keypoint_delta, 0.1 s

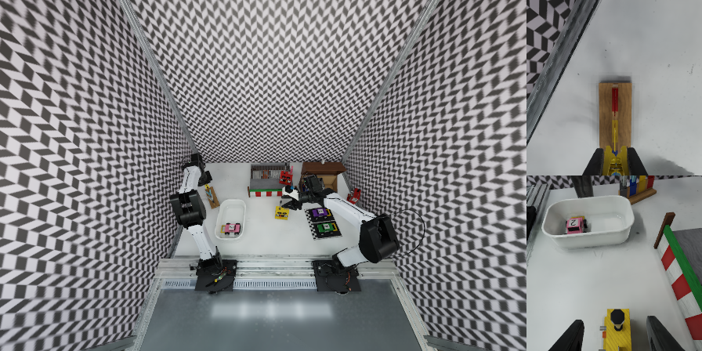R 106 718 400, -85 53 8, 10 1 99, 48. L -380 760 563, -16 94 31, 88 -1 47, 18. Camera 896, -1 77 63, 100 1 0

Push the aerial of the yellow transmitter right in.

R487499501499502500502502509 L501511500495500498504500503
